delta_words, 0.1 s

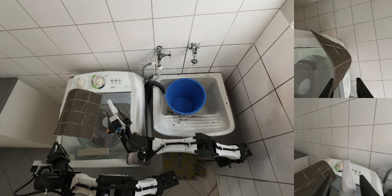R -213 582 230, -48 -23 85, 87 -1 49, 46. L -522 690 100, -44 11 89, 13 -97 19, 35. Camera 1217, -9 89 45, 100 10 0

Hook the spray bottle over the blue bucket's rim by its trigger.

R left 2 down 3 away 6 ccw 1 close 1 L right 0 tipaway 0 open 1
